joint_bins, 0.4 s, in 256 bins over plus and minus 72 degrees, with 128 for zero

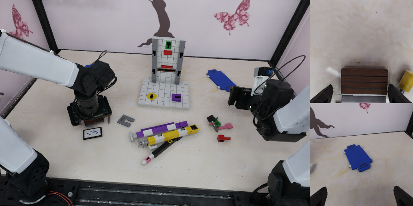R joints 0 91 14 62 -1 5, 370 -300 95, 96 2 -27, 0 -100 -10, 94. L joints -25 85 40 -32 -16 -53, 259 235 21, 31 18 -94, 49 -87 0, 79. Camera -193 5 543, 72 2 -69, 5 -100 3

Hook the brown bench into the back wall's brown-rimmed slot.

128 128 128 128 128 128 255 128 128 128 128 127 127 214
